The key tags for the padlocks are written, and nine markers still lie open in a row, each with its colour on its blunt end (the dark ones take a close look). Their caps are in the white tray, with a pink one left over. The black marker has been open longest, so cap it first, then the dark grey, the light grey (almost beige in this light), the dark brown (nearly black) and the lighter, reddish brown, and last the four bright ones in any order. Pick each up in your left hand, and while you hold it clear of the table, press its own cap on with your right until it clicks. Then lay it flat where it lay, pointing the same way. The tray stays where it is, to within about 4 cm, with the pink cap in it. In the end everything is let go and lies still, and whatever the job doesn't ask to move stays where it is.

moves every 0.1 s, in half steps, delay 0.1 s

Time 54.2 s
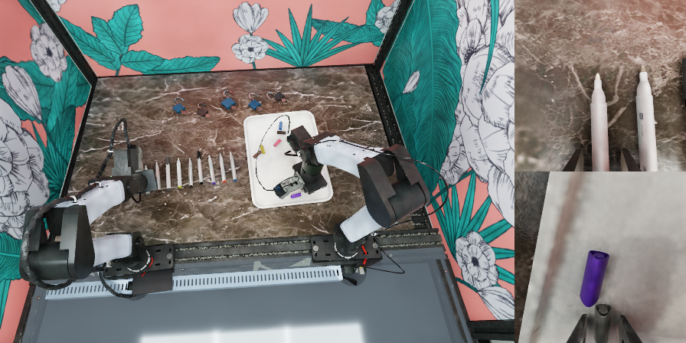C562 R539717351500600501455499589025 L406717356488586550597500523029

R500502500498500499474 L502504494497500501470
R500502500498500499474 L502502494497500501470
R501502498498500499490 L502502494496500500489
R501502498498500499490 L502502494496500500490
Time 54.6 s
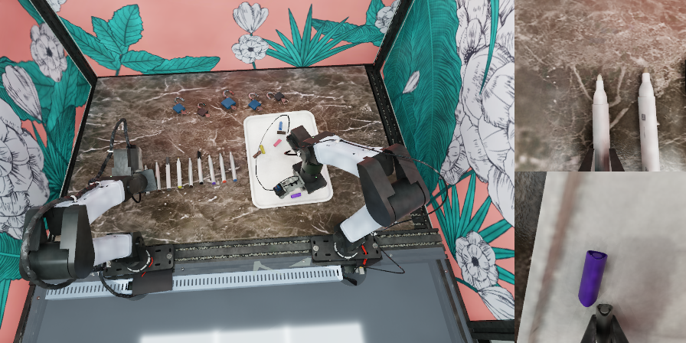C562 R539717351500600501455499589011 L405717356487586550597501524011

R501486498498500499490 L502486494498500499490
R501470498 L502470494
R501452498 L502452494
R499436502 L502436501
R499446502503544502490 L516430513498512492490
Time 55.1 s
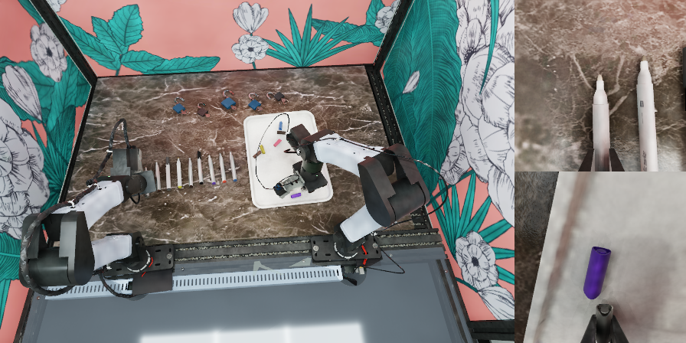C562 R539715351501600499455501589011 L406715354488587547597500523011

R501462498502588501490 L531432515492522483490
R502478494500626500490 L556444513487534475490
R501482498502644501490 L574454510485540471490
R498482503504652500490 L591464507485542469490
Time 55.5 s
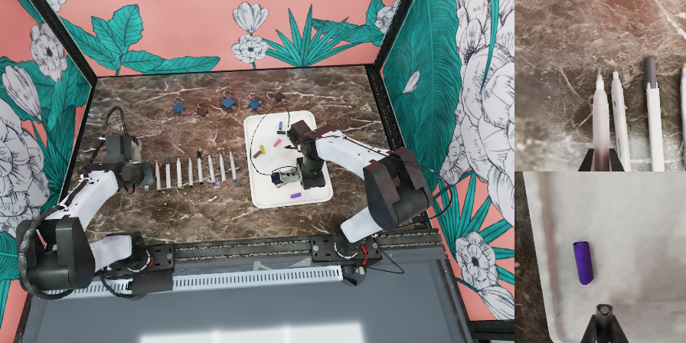C562 R540711350501600498501502600011 L411707356502590543599492513011

R497482505504654500490 L600466508487542468490
R496482507506618502490 L578468508494532477490
R496482507506614502490 L579468511496530476490
R495482508506618502490 L583466516497530475490
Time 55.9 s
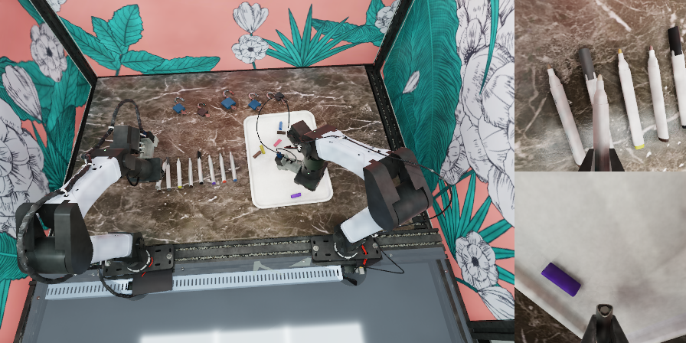C562 R541711348503600498560500580011 L424705356520592533598479497011

R495482508506602502490 L576466518499528476490
R493482510508608503490 L582464520500530474490
R493482510508616503490 L588464519500530471490
R493484510508602503490 L581466519500528474490
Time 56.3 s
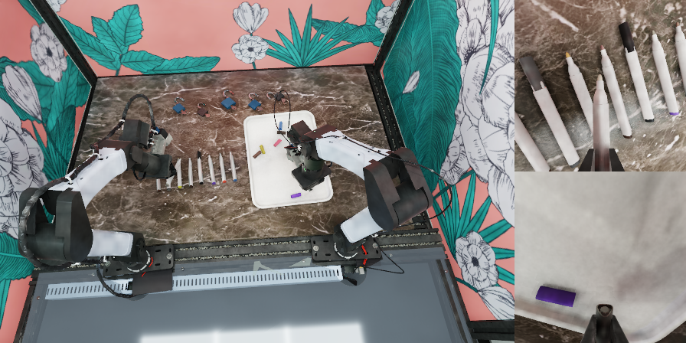C562 R541711347503600497592498538011 L435704358535590524594468485011

R481470521512582510490 L585464519502528471490
R470456531519562519490 L591462521502530468490
R467452533522544521490 L582464520504528472490
R449448550526540526490 L587464523505530467490
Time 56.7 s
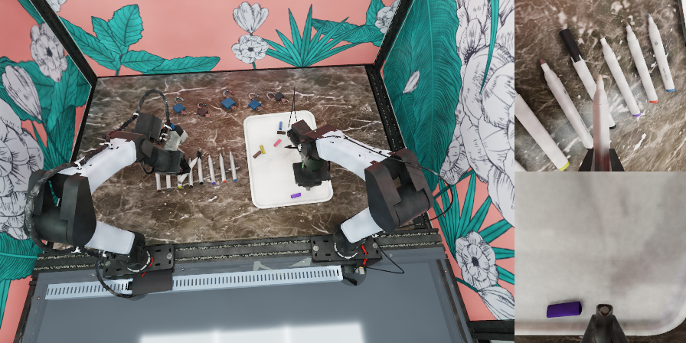C562 R539709348500600500600500504011 L447703359548586515586456475011

R434450562527538532490 L594462525505532463490
R440458556523530527490 L579462525507528467490
R429460561524530530490 L578460527510528466490
R422462566523530531490 L575458527511528464490
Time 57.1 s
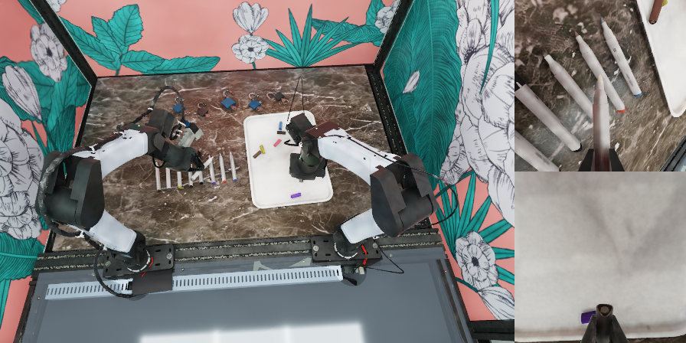C562 R533706353492599509599509488011 L456703360560580506577445467011

R422464566521528530490 L572460528511526464490
R415462572523528531490 L570462528511528462490
R412460574523530534490 L565462528509528460490
R414460573523528534490 L563460529511528462490
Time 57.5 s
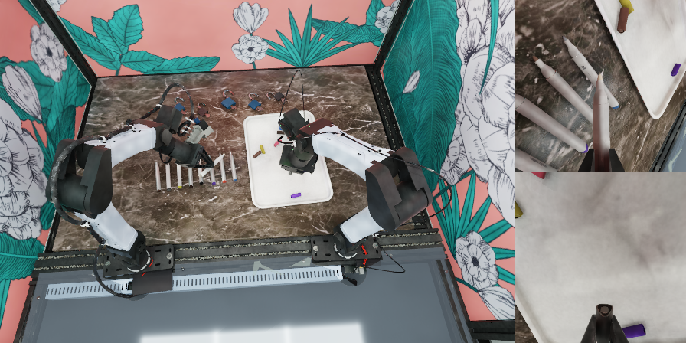C562 R525705359486598515596518477011 L464703363569573499567436461011

R411458575524528537490 L549462520512522470490
R406458579523530539490 L536462511512514477490
R406456575523528539490 L525462509511510483490
R401454576523528541490 L521466509511508486490
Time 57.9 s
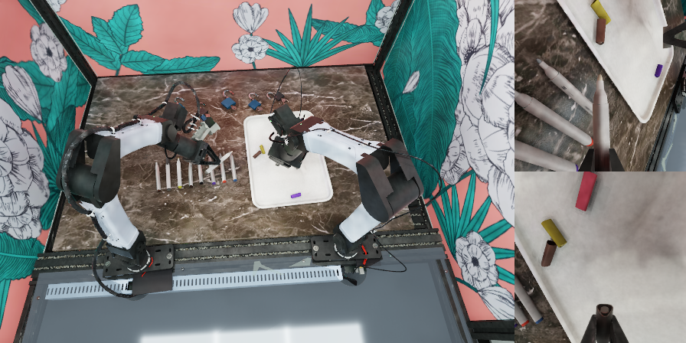C562 R514705368477594524588531463011 L468702365575566494557431456011

R399452575524530544490 L518468509510508488490
R407452571523526541490 L518468509509506489490
R409450567523524541490 L515472510508504491490
R415448562522524540490 L511480505506504494490
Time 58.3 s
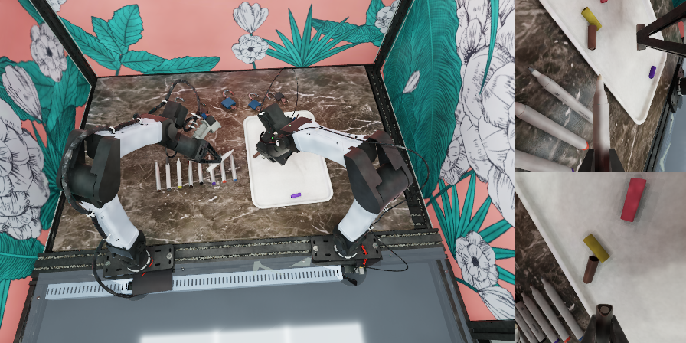C562 R504705374469590531578543454011 L470699366577563494554430453011

R417448558522522540490 L505488503
R426448555522518536490 L502492501
R435448546522516533490 L500496500
R441450540520514532490
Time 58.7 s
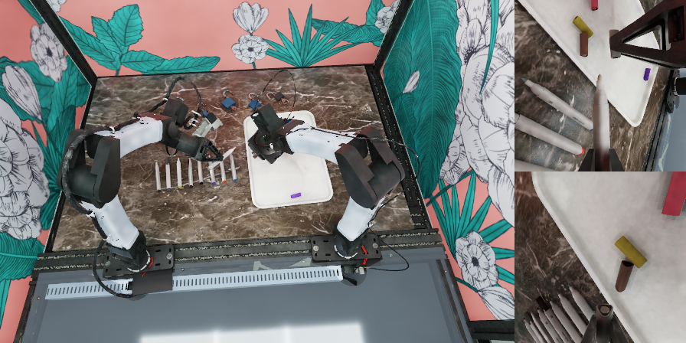C562 R496705377462585536568552448011 L471698366578562494552430452011

R447452535521514530490
R453456529519512526490
R459464523518512524490
R460468522516512523490
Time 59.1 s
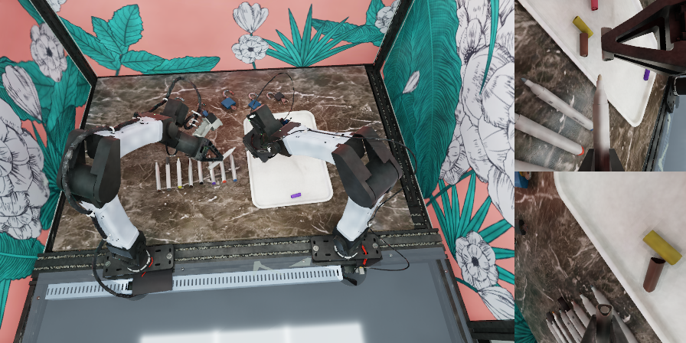C562 R491703379457580541560559446011 L471698366578562494552430452011

R463468521516512523490
R467466522516508520490
R474464521515506517490
R479464522515504514490
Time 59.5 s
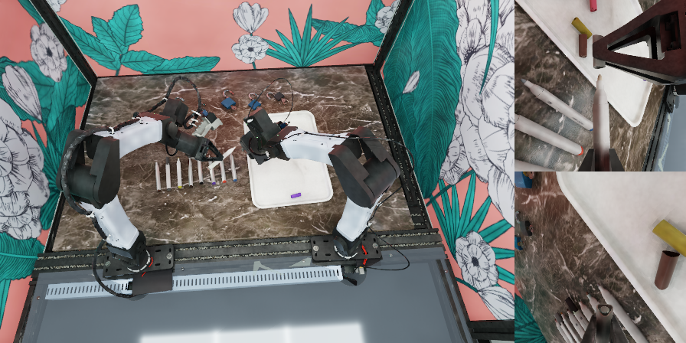C562 R488704379455578543555563444011 L471698366578562495552430451011

R480466520514502511490
R481468519515500510490
R482468517515500510490
R483470515513500509490
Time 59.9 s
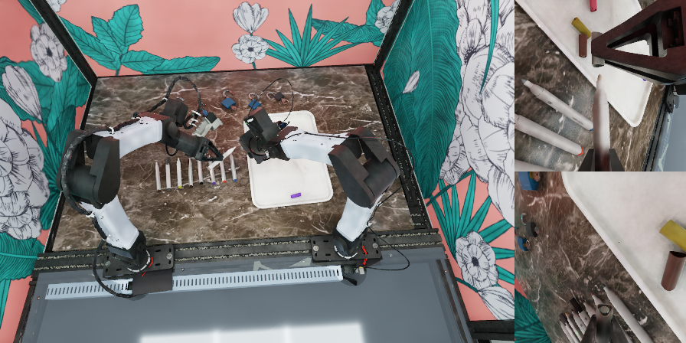C562 R487702380454576546553565445011 L471698366578562495552430451011

R488476511510500507490
R493482507507500504490
R497486505
R499490502
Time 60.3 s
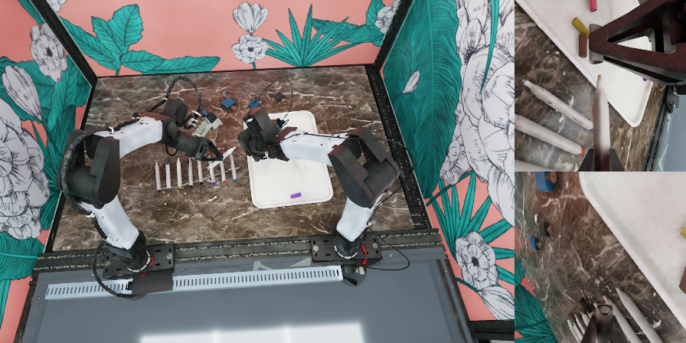C562 R486701381452574548551568447011 L471698366578562495552430451011

R500492500
R500492500
R500492500
R500492500
R500494500
R500496500
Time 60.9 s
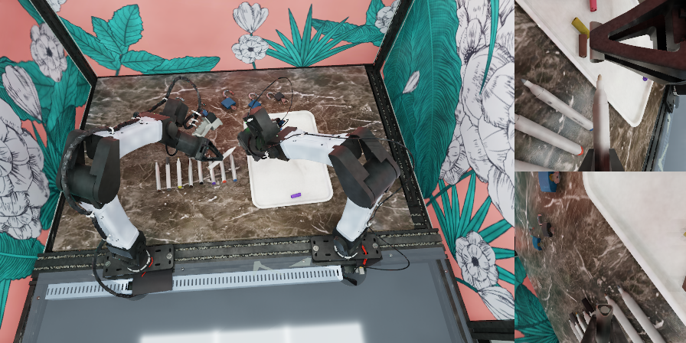C562 R486700382452573549551569448011 L471698366578562495552430451011

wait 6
R495498497
R490496493
R490496493
R492496497
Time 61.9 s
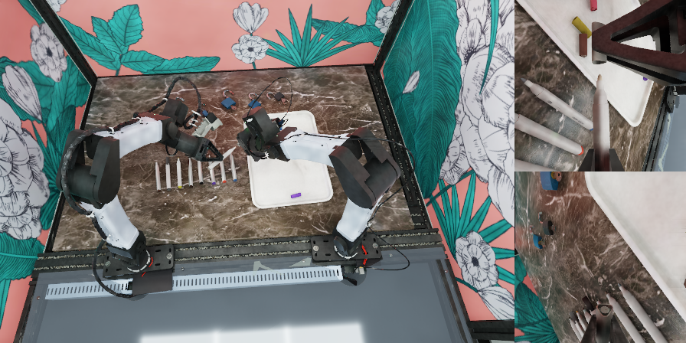C562 R485700381451573548552568449011 L471698366578562495552430451011

R492496497
R488494492
R483494489
R483496489
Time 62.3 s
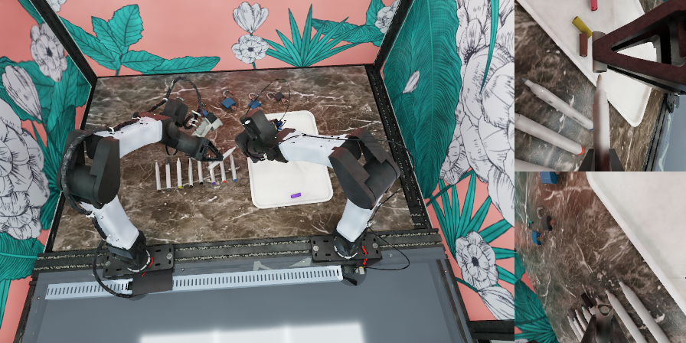C562 R483700379451573548553568450011 L471698366578562495552430451011

R485494490
R487496491499506502490
R481494485498504503490 L501496506502500497490
R475496479495500504490 L503494509505500496490
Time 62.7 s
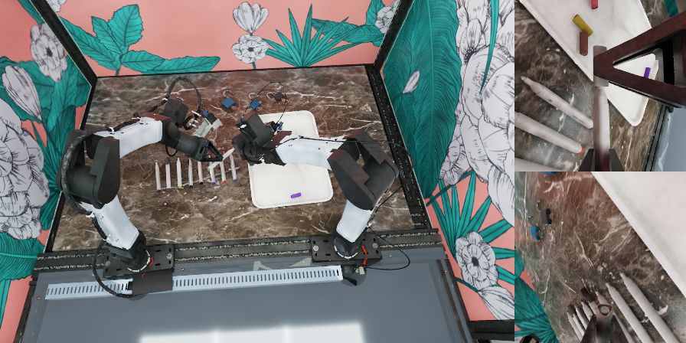C562 R482700377452573549553568450011 L471698365578562494552430452011

R466494471493496507490 L506488516509500494490
R457494463492490509490 L509484523513500494490
R456494462491488511490 L510482528517500492490
R457494463489488510490 L512478534520500491490
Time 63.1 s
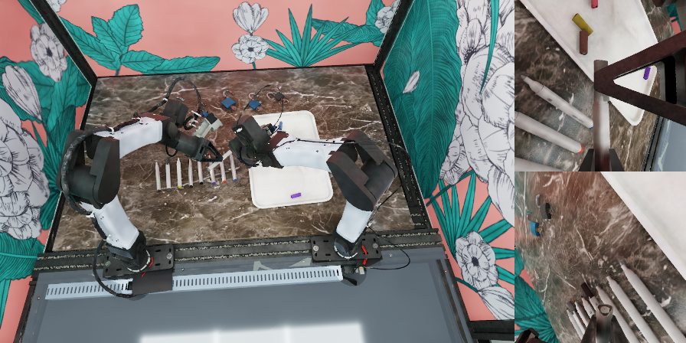C562 R479700375452573549552568449011 L471698365578562494552430452011

R462494466489488510490 L513480532518500490490
R462494466491486511490 L513480532518500490490
R462496466491486511490 L513480532518500490490
R462496466491486511490 L513480532518500490490
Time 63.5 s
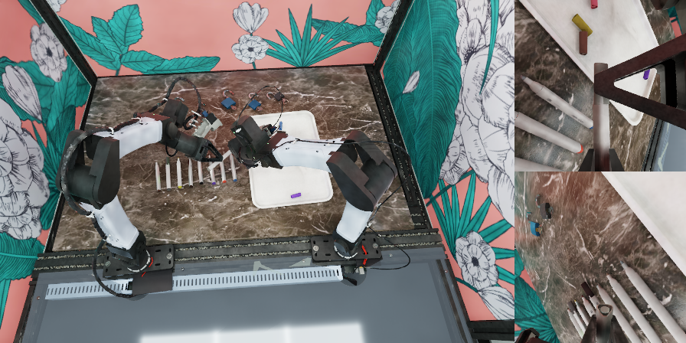C562 R479699375452573549552568449011 L471698365578562494552430452011

R470496476492490509490 L510484528514500493490
R476496482493492507490 L507488522512500493490
R482498488497494505490 L505490518510500495490
R485498493497496505490 L505492515508500495490
R489498495498496503490 L504494512505500496490
R493498500498498503490 L502496508
R495498504499500502490 L501498506502500497490
R500498507500502500490 L501500503501500498490
R500498507
R500498507
R498498506
R498498506
R498498506
